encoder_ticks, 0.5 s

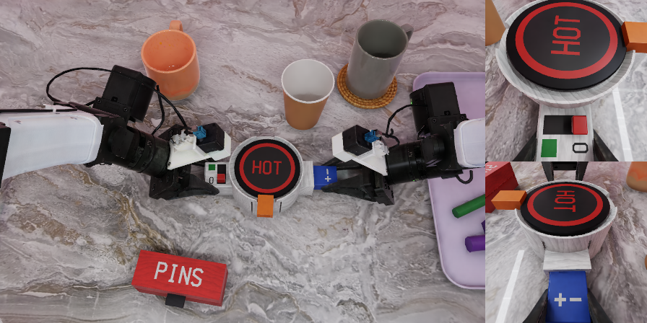R joints 8 117 52 -11 -62 -74, 317 -118 21, 2 88 -47, 100 -2 0, 34. L joints -19 113 58 -16 45 63, 317 72 24, -1 -74 -67, -100 0 1, 44. Camera -5 1 723, 45 2 -89, 1 -100 -2
2138,3374,2642,1926,1346,1208,34,1837,3335,2710,1868,2563,2761,44

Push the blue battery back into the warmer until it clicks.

2164,3370,2631,1971,1315,1233,29,1823,3340,2703,1882,2580,2757,0
